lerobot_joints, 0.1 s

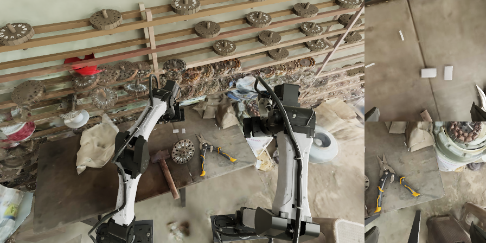R joints -14 77 100 -85 -5 -12, 271 -280 307, 47 -2 -88, -1 -100 2, 92. L joints -23 132 125 -69 1 -24, 466 31 109, 24 -10 -97, 0 -99 10, 91. Camera -102 0 912, 57 -2 -82, -6 -100 -2
{"right_j1.pos": -14.0, "right_j2.pos": 77.0, "right_j3.pos": 99.9, "right_j4.pos": -85.5, "right_j5.pos": -4.8, "right_j6.pos": -12.2, "right_grip.pos": 100, "left_j1.pos": -23.2, "left_j2.pos": 131.6, "left_j3.pos": 124.9, "left_j4.pos": -68.9, "left_j5.pos": 0.7, "left_j6.pos": -23.6, "left_grip.pos": 99}

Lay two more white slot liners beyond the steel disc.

{"right_j1.pos": -14.0, "right_j2.pos": 77.0, "right_j3.pos": 99.9, "right_j4.pos": -85.5, "right_j5.pos": -4.8, "right_j6.pos": -12.2, "right_grip.pos": 100, "left_j1.pos": -22.4, "left_j2.pos": 129.7, "left_j3.pos": 123.0, "left_j4.pos": -69.1, "left_j5.pos": 0.6, "left_j6.pos": -22.2, "left_grip.pos": 100}
